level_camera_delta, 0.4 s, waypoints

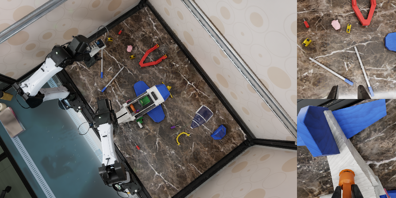R -204 1215 61, 2 100 1, -24 0 97, 14. L -268 1084 397, 45 85 27, 52 0 -86, 24. Camera 1346, 0 99 15, 100 0 0

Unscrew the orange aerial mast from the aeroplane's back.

R496500499500520501512 L500500500500500500499
